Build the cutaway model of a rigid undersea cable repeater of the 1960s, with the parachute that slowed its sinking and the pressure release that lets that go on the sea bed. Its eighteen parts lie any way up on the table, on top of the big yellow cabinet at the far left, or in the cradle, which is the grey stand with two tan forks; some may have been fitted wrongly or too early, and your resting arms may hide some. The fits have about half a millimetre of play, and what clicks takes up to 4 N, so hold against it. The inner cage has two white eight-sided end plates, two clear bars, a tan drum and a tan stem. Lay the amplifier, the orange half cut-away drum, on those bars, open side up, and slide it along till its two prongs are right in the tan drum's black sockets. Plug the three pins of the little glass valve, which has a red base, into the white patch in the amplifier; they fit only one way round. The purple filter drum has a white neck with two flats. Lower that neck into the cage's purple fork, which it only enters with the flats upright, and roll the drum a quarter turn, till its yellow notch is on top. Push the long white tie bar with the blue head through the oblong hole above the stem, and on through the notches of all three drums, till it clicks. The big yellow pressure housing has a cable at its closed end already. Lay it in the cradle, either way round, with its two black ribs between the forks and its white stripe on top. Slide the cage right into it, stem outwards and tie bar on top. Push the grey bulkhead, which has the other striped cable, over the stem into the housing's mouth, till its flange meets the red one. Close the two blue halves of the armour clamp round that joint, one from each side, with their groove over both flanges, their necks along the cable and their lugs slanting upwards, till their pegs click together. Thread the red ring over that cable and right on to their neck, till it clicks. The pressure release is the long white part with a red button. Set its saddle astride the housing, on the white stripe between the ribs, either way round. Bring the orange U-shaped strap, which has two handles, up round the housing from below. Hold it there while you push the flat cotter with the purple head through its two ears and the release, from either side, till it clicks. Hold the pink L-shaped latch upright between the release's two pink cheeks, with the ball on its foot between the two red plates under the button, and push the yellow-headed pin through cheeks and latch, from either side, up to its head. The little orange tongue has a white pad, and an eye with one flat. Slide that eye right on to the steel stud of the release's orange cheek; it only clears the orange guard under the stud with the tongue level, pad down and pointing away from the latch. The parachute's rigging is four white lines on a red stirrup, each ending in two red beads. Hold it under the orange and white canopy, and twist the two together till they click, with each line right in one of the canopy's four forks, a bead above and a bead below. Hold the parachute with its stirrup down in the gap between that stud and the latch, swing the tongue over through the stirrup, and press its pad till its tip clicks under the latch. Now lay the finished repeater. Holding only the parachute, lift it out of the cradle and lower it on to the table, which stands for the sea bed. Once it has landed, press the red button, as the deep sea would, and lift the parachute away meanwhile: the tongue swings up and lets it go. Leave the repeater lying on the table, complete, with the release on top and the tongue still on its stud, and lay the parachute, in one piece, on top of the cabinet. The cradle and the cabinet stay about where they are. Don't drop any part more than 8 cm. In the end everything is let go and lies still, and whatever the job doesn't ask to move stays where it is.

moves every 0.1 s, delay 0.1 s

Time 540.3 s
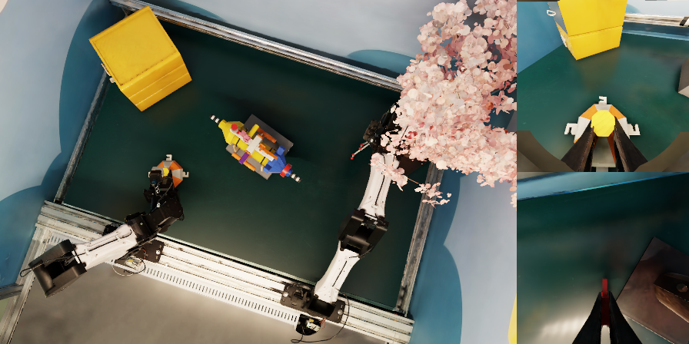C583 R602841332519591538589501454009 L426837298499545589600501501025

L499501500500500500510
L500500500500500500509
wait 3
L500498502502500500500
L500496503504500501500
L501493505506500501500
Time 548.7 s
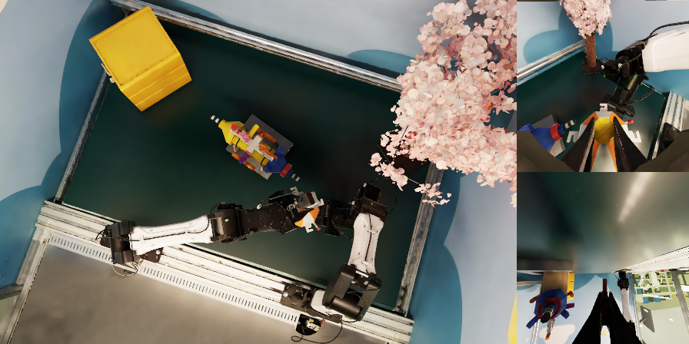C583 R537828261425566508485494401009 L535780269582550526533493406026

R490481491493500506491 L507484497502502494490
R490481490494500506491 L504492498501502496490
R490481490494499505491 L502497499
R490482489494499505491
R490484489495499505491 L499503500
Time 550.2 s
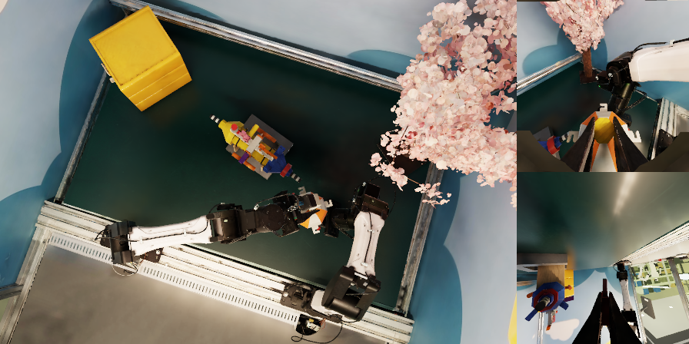C583 R535821259421561504485486402009 L538774268587543524530493405026

L499503500
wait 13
R504499501500501499491
R507497502
R508495502500501498491
R507494500
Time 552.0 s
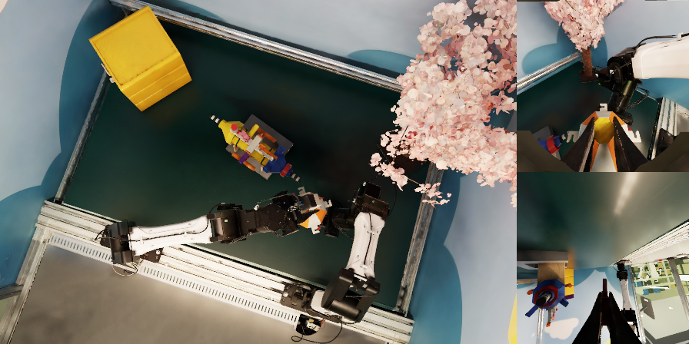C583 R535820260422562505485489402009 L537775268587544524530493405026

R505493497497502499491
R504492495496502499491
R504491495497502499491
R504490495497503499491
R504492495497502499491
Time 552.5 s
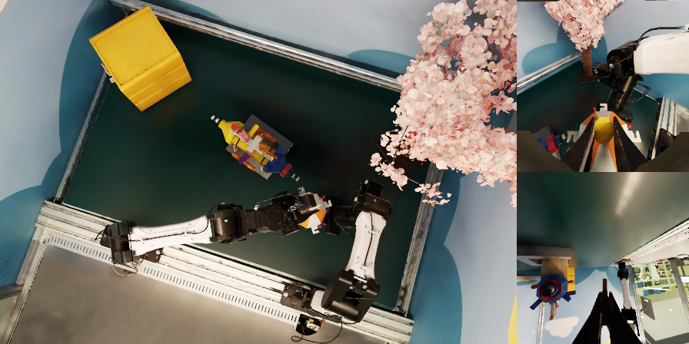C583 R536817262422562506484490402009 L537775268587544524530493405026

R504495494497502499491
R504498495497502499491
R504499494496502499491
R504499494497502499491
R504499495497502499491
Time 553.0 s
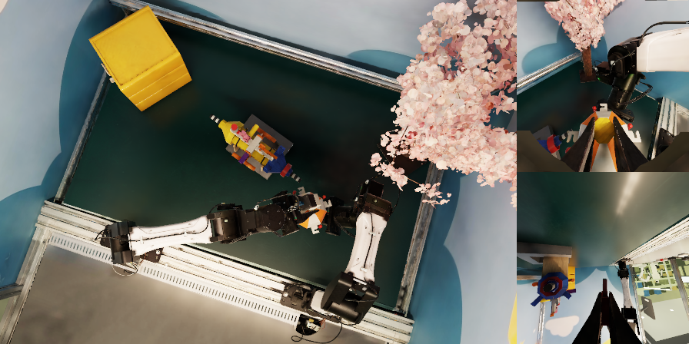C583 R536815262422563506484490402009 L537775268587544524530493405026

R503500495497501499491
R501501496
R500501498
hold
hold
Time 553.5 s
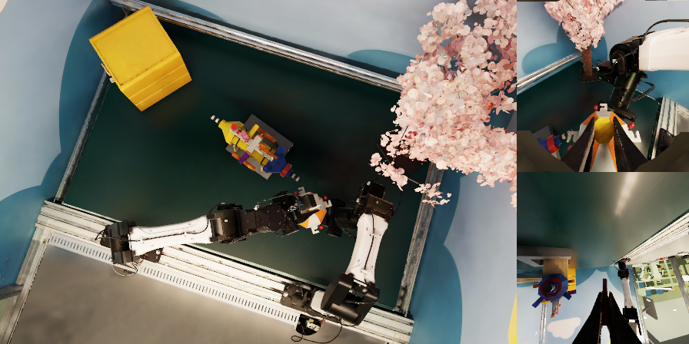C583 R537815260423563506482487402009 L537775268587544524530493405026

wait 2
R500500500500503500491
R499499500500505500491
R499499500500507500491
R498500500501509500491
R498502501501507501491
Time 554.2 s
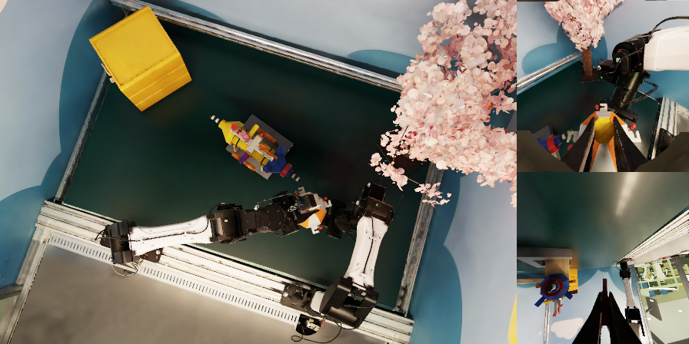C583 R536814260424564508478486403009 L537775268587544524530493405026

R499502503501505502491
R499502505502503502491
R499502504502502502491
R499502503502501502491
R498502503
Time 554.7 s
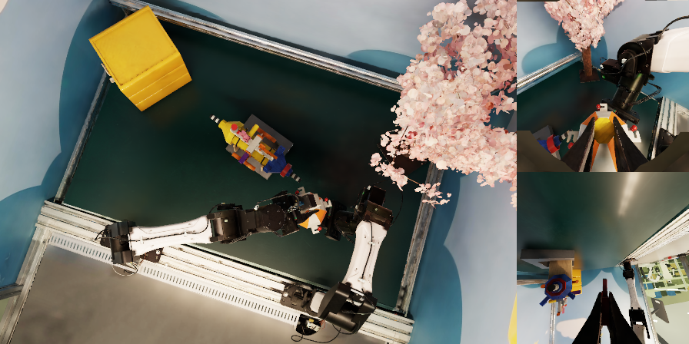C583 R536814259425565511474486404009 L537775268587544524530493405026

R498501502
R499501502
hold
hold
R500500499500504500491
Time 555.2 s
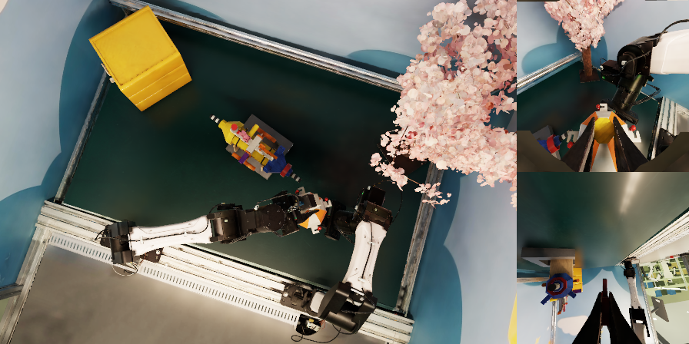C583 R536815260424564513474487404009 L537775268587544524530493405026

R500500498499507499491
R500499499499506499491
R501497501500504499491
R501499502
hold
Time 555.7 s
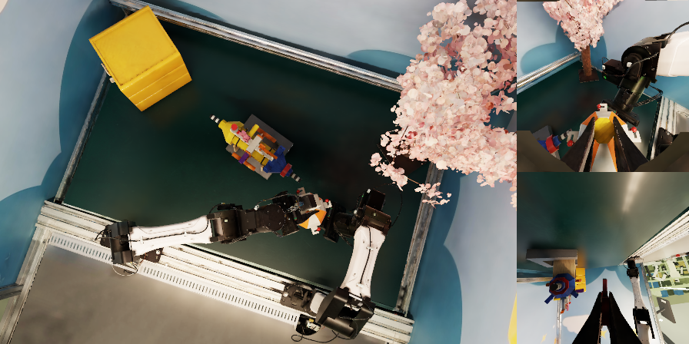C583 R536815260425564516469487406009 L537775267587544523529492405026

hold
hold
R500500499500504499491
R500500498500508499491
R500500498500507499491
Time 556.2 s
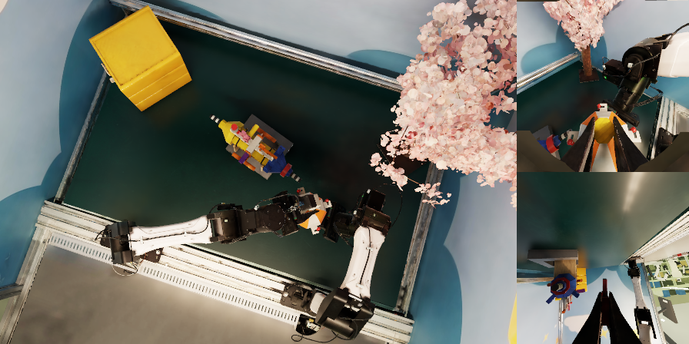C583 R536815260425564518466486407009 L537776267587544523529493405026

R501499500500505499491
R501500502 L500498501
hold
hold
hold
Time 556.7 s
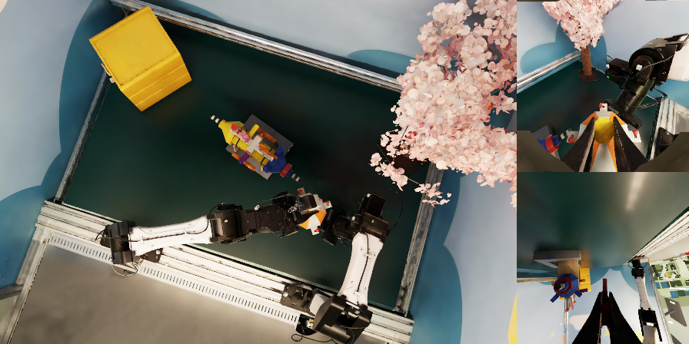C583 R536815259426564521462487409009 L537776267587544523529492405026

hold
hold
hold
hold
R500501500500503499491
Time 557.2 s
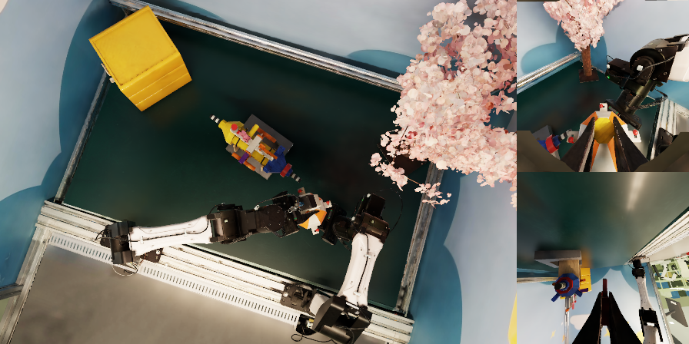C583 R536815259427564522461487409009 L537775267587544523530492405026

R500500500501505499491
R500500500500505499491
R501500500
R501500500
hold
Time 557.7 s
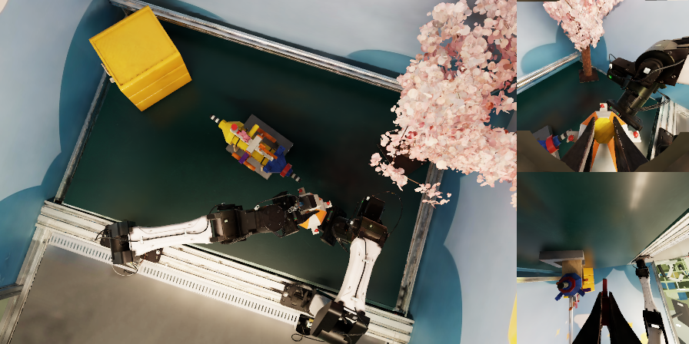C583 R536815259428565526457487411009 L537775267587544523530493405026

hold
R500501499500503499491
R500501499500505499491
R501501499500505499491 L499500501500499501490
R502501500499504499491 L499500503
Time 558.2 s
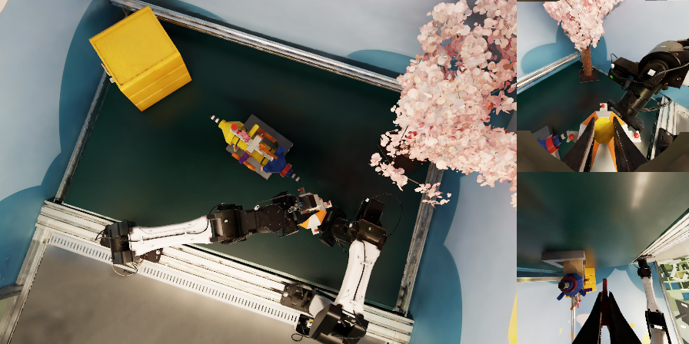C583 R535815259429565528454487412009 L537775267587544524530493405026

L499500503
L499500503
hold
hold
hold
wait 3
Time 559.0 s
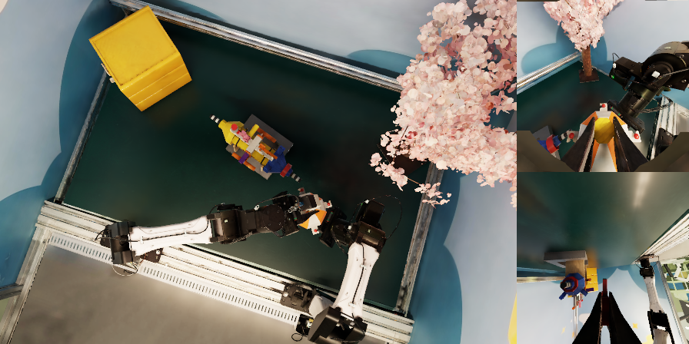C583 R536814259430565529452488413009 L537775267587544524530493405026

hold
hold
hold
R501502500 L500501501500498500533
R501502500 L500501502500498500533
L500501501500499500527
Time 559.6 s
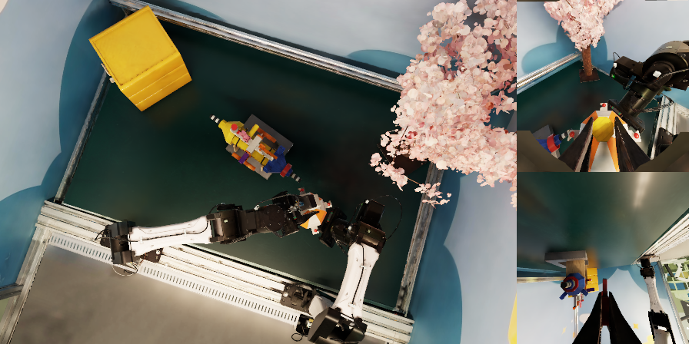C583 R536814259430565530451487413009 L537775267586544524530493405030

R498499499 L502499499
R497499499502497501491 L503499498
R497498499502497501491 L503499498
R497498499502497501491 L502499498499507497500
R497499499501498502491 L502499498498514496500
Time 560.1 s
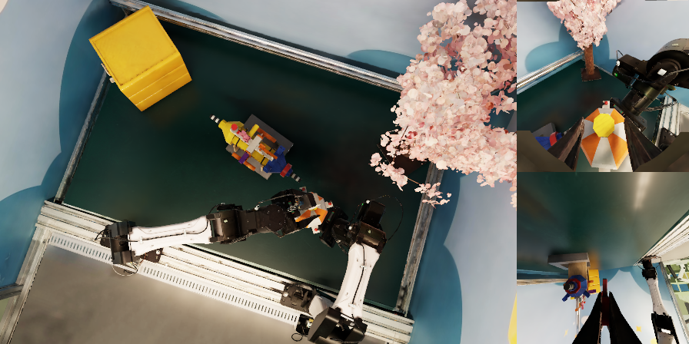C583 R537815259432567530450487414009 L537776268585545525531494405057

R497499499 L502499498498519495500
R497499500 L501501496499522495500
R497499500 L500502491500525495500
R498499500 L500501487501527495500
L500500486501527494500
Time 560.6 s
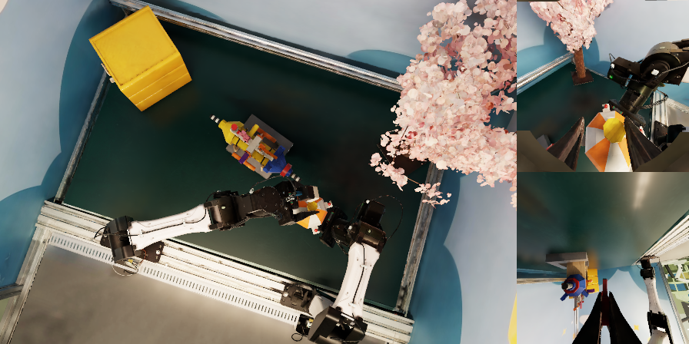C583 R536815259431566529451487414009 L537775271590542511517489402057

L500502486501527494500
L501505486501528495500
L502508487501528496500
L503511488500528496493
L503509488500528496493
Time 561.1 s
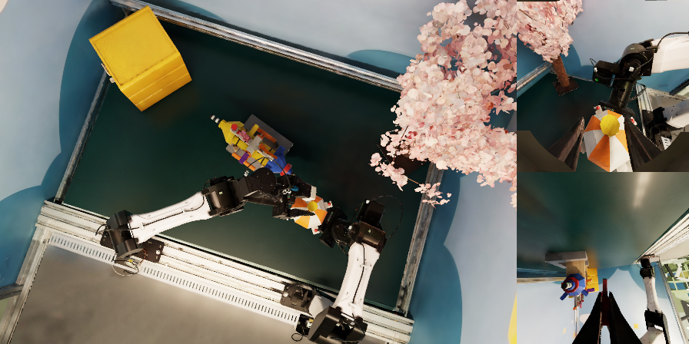C583 R536815259430566529451487414009 L537773269592535483486489402056

L500506488500528496489
L499505488500528496493
L497507488499521497500
L496509490499514499500
L496511492498509501500
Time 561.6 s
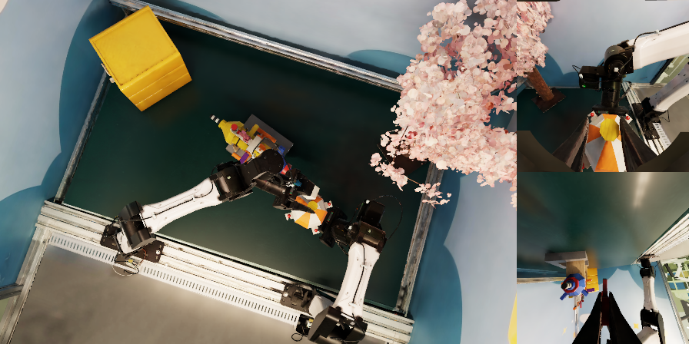C583 R536815259430565529451487414009 L538772268587529460461491408044

L498511493499507502500
L498512496499505502500
L499512497499504502500
L500511498498503502500
L500510499498502502500
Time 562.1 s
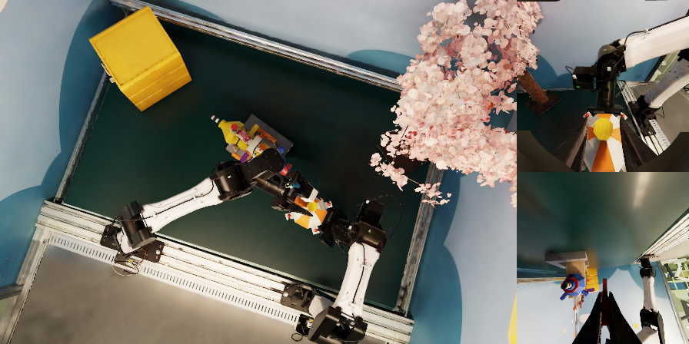C583 R536815259430565529451487414009 L537773266584529455455492411044

L500508500
L499504501
L499502500
L499502500
L500502500
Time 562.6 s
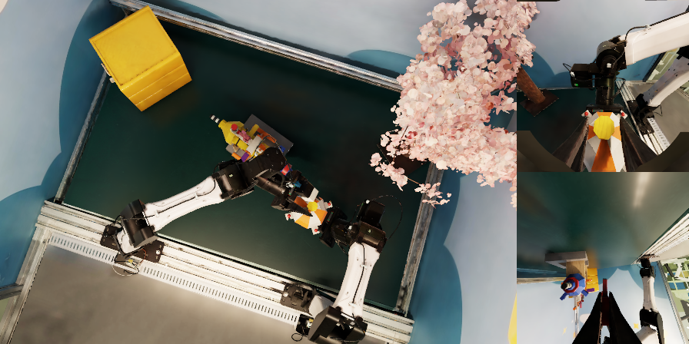C583 R536815259430565529451487414009 L537774266583529453454490412044

L500502500
hold
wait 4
L501501497500501501494
L502502495500503502494
L502502495500503501500
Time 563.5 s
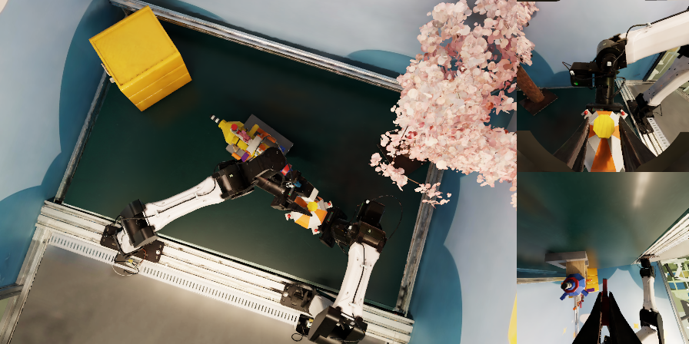C583 R536815259430565529451487414009 L537775266583529453454489412042

L503499496
L502495497
L501492497
L502492497
L502491497
L502492498
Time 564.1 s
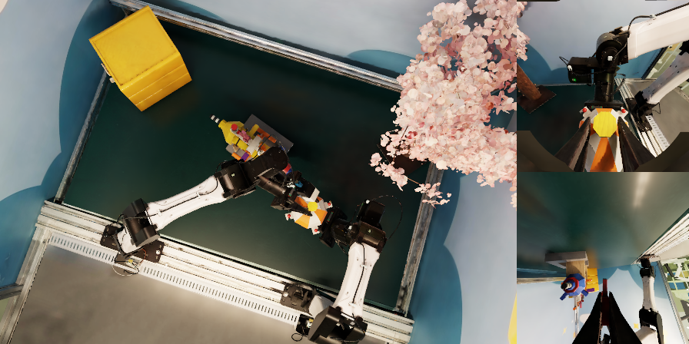C583 R536815259430565529451487414009 L537777266582531452453487412039

L501494499
L500498499
hold
hold
L500500500500500501461
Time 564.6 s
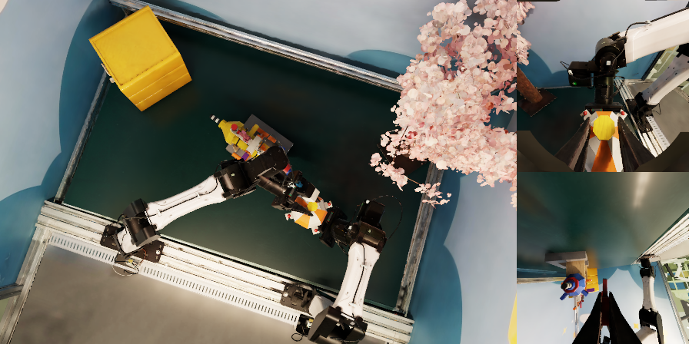C583 R536815259430565529451487414009 L537775266582530451452489413039

L500500500500500501461
L500500500500500500476
L500500500500499500475
L500500500500499500475
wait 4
R500499500501500499519
R500500500501500499519
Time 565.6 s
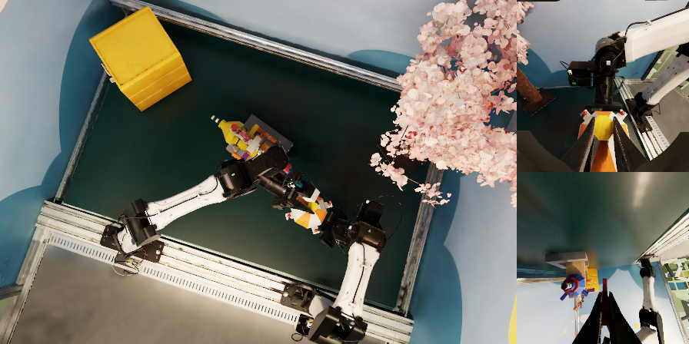C583 R536815259430566529451487414011 L537776266582531451452489413025

R500499500501500500515
L500497500
L500496500
L500496499
L500496499
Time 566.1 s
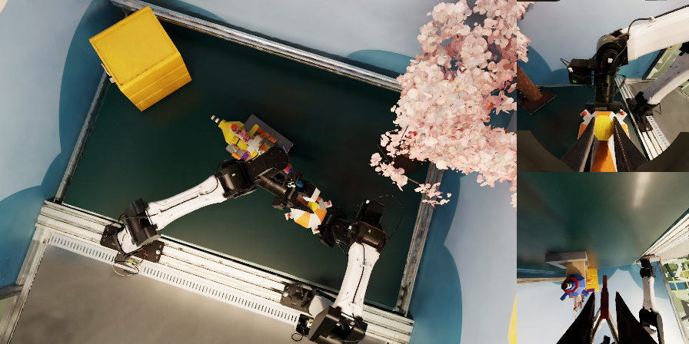C583 R536815259430566529451487414027 L537777266582531452453488412025

L500497499
L499497500
L499497500
L499497500
L499497500
L499498500
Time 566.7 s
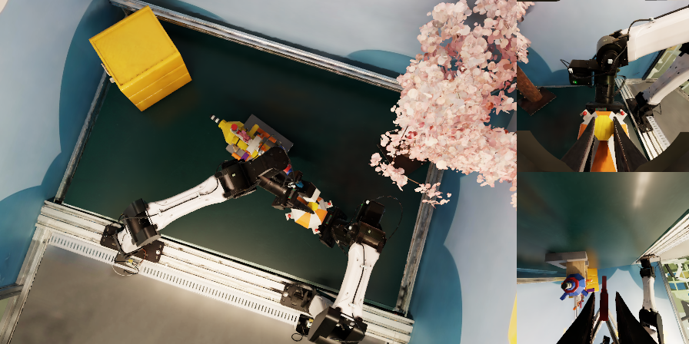C583 R536815259430565530451487414027 L538776266582531452453488412026

L499498500
L499498500
L499498500
L499498500
L499498500
L499498500
L499498500
L499498500
L499498500
L499498499
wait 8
R511504495 L491496508500499501490
R521508489 L482491516501497501490
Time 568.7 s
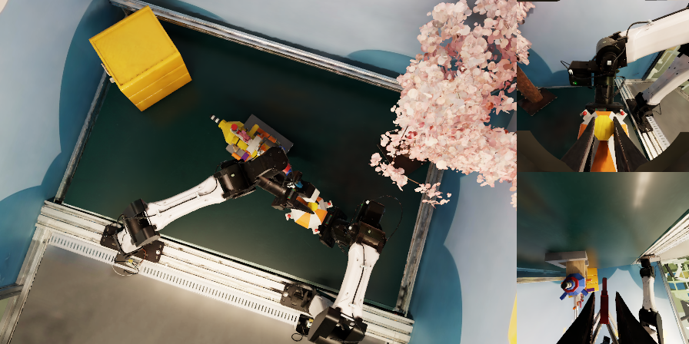C583 R536815259430565530451488413027 L537776266582531452453489412026

R525509492504497496500 L482480521502491503490
R521510497508493493500 L484470528503485504490
R511508499507492494500 L491476522503487504490
R505506507509491491500 L494472523503484504490
R503504515512490489500 L492472526502480506490
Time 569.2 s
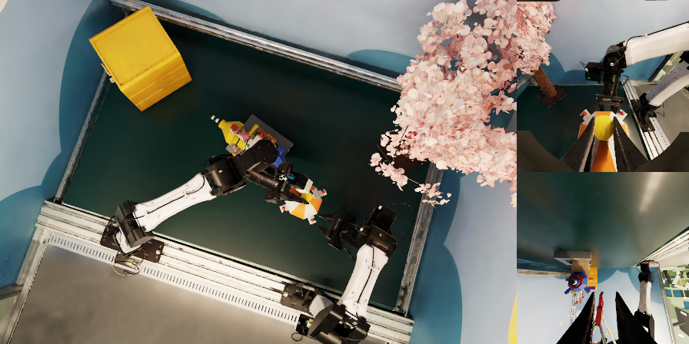C583 R543816258432565534453497412027 L533768272586533460461491408026

R503504515510492491500 L493479523501482506490
R502501519512492490495 L488474526502480505490
R502499522514492488495 L484473528502478506490
R502498520512493489500 L487478525501481505490
R501495523514493488500 L483474527502479504490
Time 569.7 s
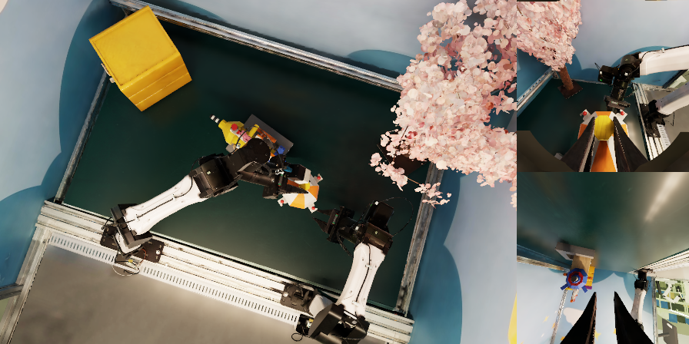C583 R542816263434566537463515408023 L530758279590538480482493402026

R502492526517492487500 L479475529501477505490
R502492523515494489500 L482482524501481505490
R502489526517493488492 L479480527501479504490
R501487529520493487492 L477484530501477504490
R497485533523491486492 L474484535502473504490
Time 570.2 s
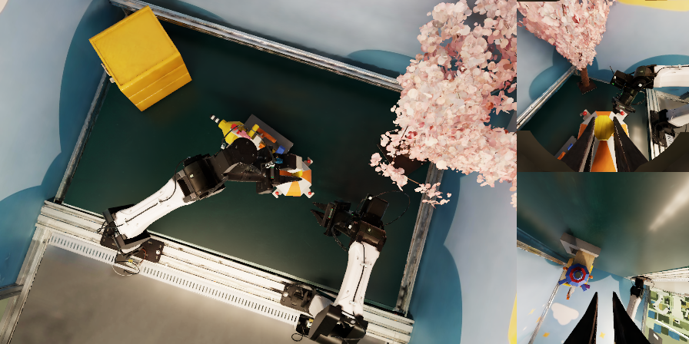C583 R541816268436566540472529409019 L525749286592540499500496400026

R496483535525491485495 L472482538502471503490
R495483536526491485495 L471482538503470501490
R495483536526491485500 L471483539503470500490
R493483535527491486500 L471487540503469500490
R492484534527492487500 L471492541503469500490
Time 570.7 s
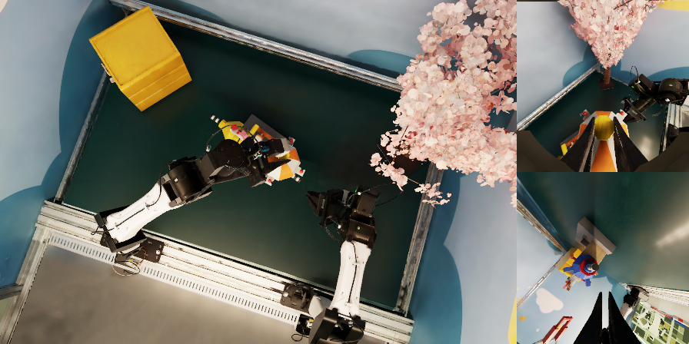C583 R536812278438562548488553416008 L517743296587542526529499404026

R490484532528492487500 L472496542502469500490
R488484532528492488500 L471498542502469499490
R486481531529492488500 L470497541503469498490
R485479531530492488500 L469495540504469497490
R484477529531493489500 L471494536505471495490
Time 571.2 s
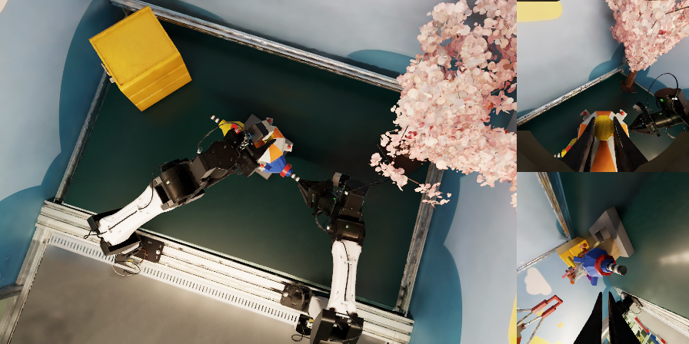C583 R530809286437554556504574433008 L507742307574542553558502418026

R483475527532493490500 L472495534506472494490
R484474525530494491500 L479504527505479495490
R485472523529495492500 L486509521504484495490
R491475520523498493500 L492505516504489496490
R493481518518500494500 L495504512503492496490
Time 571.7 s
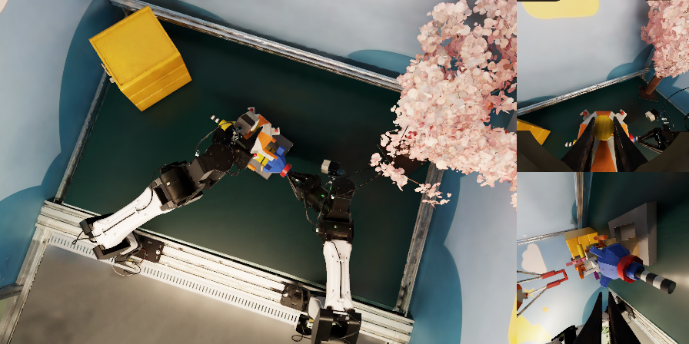C583 R521805293433542562518589459008 L499746315558539571576504436026

R494486517515501495500 L497502510504494495490
R494489516513501496500 L496503508503495496490
R496492515511501497500 L496501508503495496490
R497494515509502497500 L498495508503495496490
R496498516507502498500 L497494508503495497490
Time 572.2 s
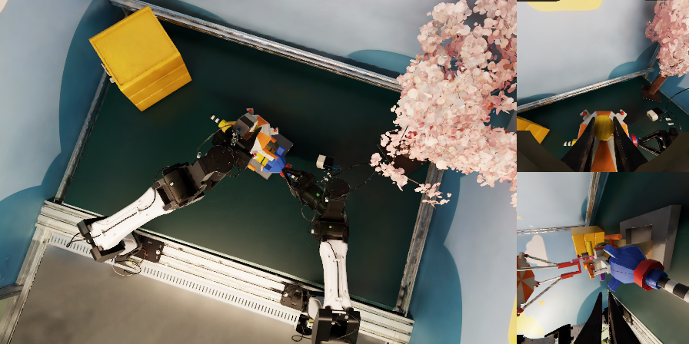C583 R518802295433536565521593469008 L498751316557538573578503437026

R495502516505502498500 L497493508503495497490
R495504516504503498500 L497494507502496498490
R497502515504503498500 L497495507502496498490
R499499513504503499500 L497496507502496498490
R501498512504503499500 L497496507502496499490
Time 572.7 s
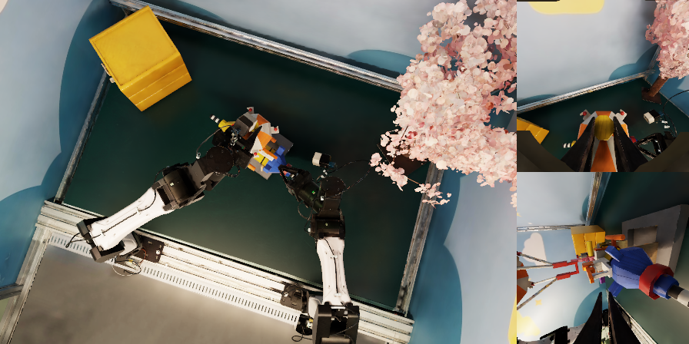C583 R515803297433536565522593471008 L498750316557536574578503438026

R502498512504503499500 L498498505501497499490
R502498511504503499500 L499500503
R502498511504503499500
R501497509503503500500
R501496506503502500500 L501502501
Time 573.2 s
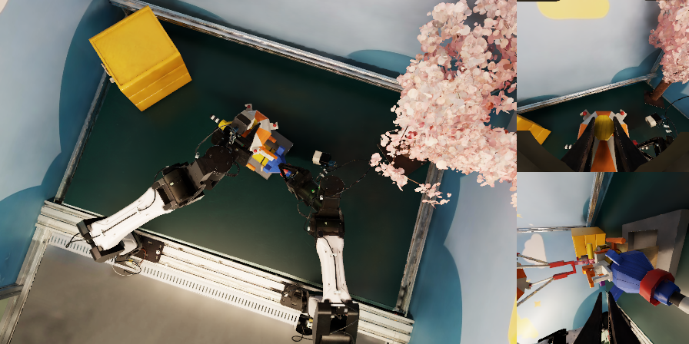C583 R516803298434536566523593472008 L497749317555534576580503440026

R500496504 L501502500
R500498502 L501502500
L501502500
L501502500
L501502500
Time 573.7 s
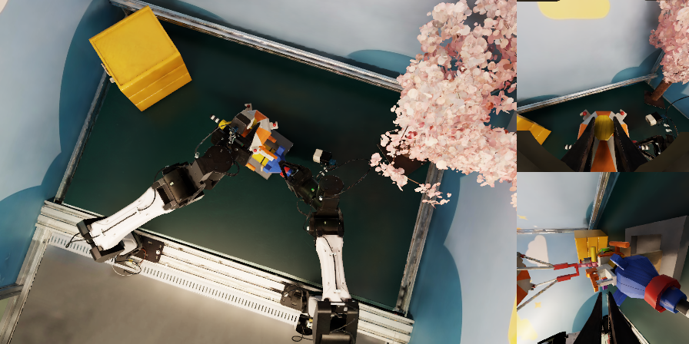C583 R516802300435534568522594474008 L497749318555534576580503441026

L501502500
L501502500
L501502500
L501502500
L501502499
L501502500
L501502500
L501501499
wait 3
R498503501499500500491 L500509500
R496504503499499501491 L500516500
R496504503 L499515499
R497501504 L498506497
R497496504 L497493496503500495490
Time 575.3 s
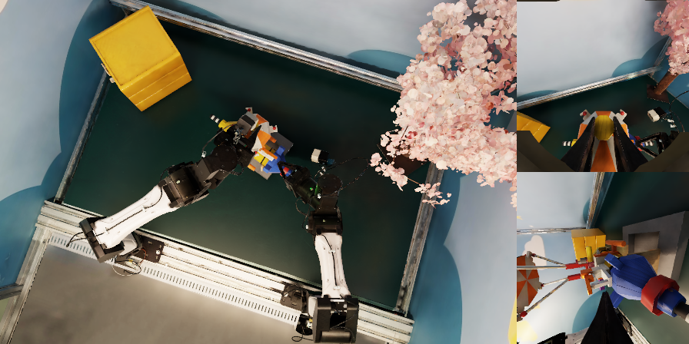C583 R515805300434535567522593472000 L498757318554539575580505440026

R497494505503500500500 L497490496504500494490
R497493506503501500500 L497490495503500495490
R498493507503501500500 L498491496503500496490
R498492508503501500500 L497493496503500496490
R498491509504501500500 L496494497502500496490
